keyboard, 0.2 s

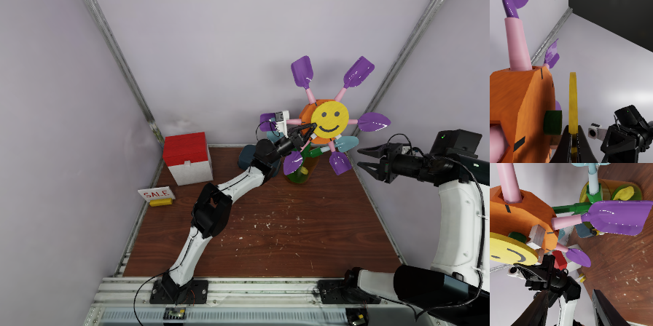R 377 426 375, -54 48 69, 24 87 -42, 42. L 231 386 487, 79 -54 28, -4 -50 -86, 7. Camera 800, -1 77 64, 100 1 0

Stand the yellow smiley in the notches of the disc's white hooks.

R> x1 L> x7
